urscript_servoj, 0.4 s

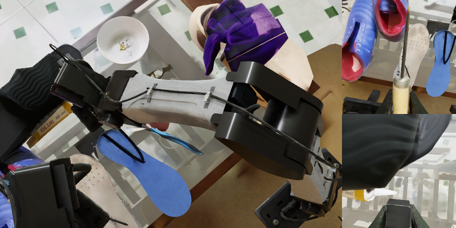R joints 29 120 80 -24 6 24, 432 -8 16, 43 13 -89, 8 -99 -10, 33. L joints -27 77 71 -73 -9 -38, 239 135 168, 24 5 -97, 20 -98 -1, 22. Camera 153 4 746, 21 -17 -96, -64 -77 0
servoj([0.5094, 2.0896, 1.4013, -0.4211, 0.1001, 0.4264]) # right
rq_move(164) # right
servoj([-0.4770, 1.3403, 1.2350, -1.2739, -0.1555, -0.6595]) # left
rq_move(194) # left

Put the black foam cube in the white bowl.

servoj([0.5036, 2.0968, 1.4276, -0.4270, 0.0915, 0.4148]) # right
rq_move(193) # right
rq_move(223) # left
